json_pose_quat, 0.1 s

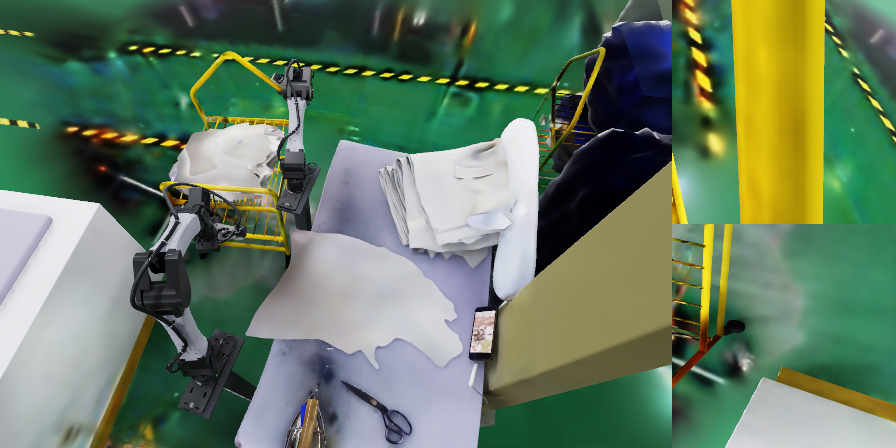R -153 27 74, -9 21 -97, 37 -90 -22, 61. L -294 877 -37, -87 31 -38, 15 91 39, 23. Camera 387 -390 1143, -15 48 -86, 95 31 1
{"right": {"position": [-0.153, 0.027, 0.074], "rotation": [0.110, -0.974, -0.195, 0.024], "gripper": 0.061}, "left": {"position": [-0.294, 0.877, -0.037], "rotation": [0.514, 0.039, -0.831, -0.211], "gripper": 0.023}}

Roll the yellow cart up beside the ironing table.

{"right": {"position": [-0.186, 0.044, 0.059], "rotation": [0.112, -0.976, -0.184, 0.022], "gripper": 0.062}, "left": {"position": [-0.313, 0.814, -0.038], "rotation": [0.523, 0.081, -0.830, -0.177], "gripper": 0.000}}
